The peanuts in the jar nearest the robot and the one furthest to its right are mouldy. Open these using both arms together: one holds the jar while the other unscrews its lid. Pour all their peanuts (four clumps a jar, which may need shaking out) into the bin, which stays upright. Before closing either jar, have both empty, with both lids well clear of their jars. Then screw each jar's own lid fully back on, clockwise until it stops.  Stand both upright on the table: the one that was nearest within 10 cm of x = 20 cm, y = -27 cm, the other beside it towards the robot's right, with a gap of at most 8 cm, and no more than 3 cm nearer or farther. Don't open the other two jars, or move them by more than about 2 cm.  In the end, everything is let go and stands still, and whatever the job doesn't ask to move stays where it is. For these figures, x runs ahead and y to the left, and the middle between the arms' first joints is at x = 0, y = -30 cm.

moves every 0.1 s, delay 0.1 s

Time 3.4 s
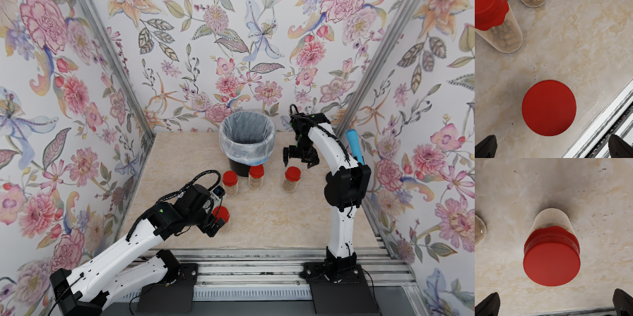C551 R565681385500600499599500487095 L478681331541583538569499428095

R496526500 L507534511500499500500
R494525503504500501500 L508547513
R494515507507500502500 L510549514
R495506509509501502500 L512545515
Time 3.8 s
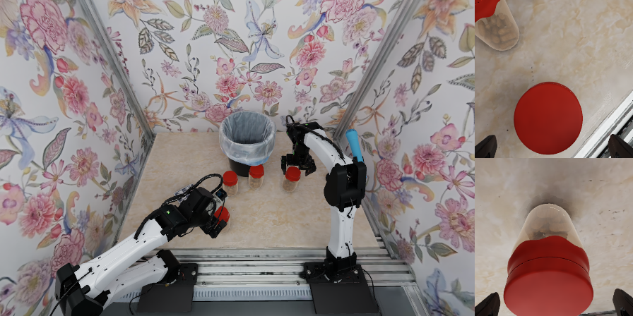C551 R565693382502600491599497487095 L480690333540584537569499428095

R496494510510501502500 L511533514503499498500
R497488509509501502500 L510523513504499497500
R497485507507501502500 L508513510504499497500
R497485504506501501500 L504509507503499498500
